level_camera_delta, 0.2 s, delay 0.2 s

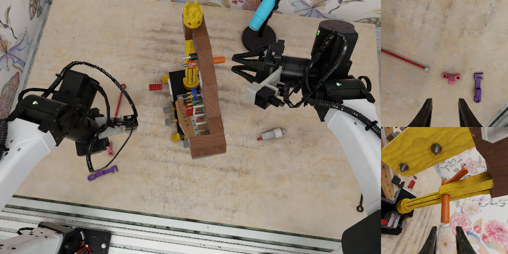R 100 518 278, -94 22 26, -7 -89 46, 23. L -231 663 145, 7 100 5, 24 3 -97, 33. Camera 764, -1 97 25, 100 1 0

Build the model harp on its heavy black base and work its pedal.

R500500500500500500499 L490516490493502508499
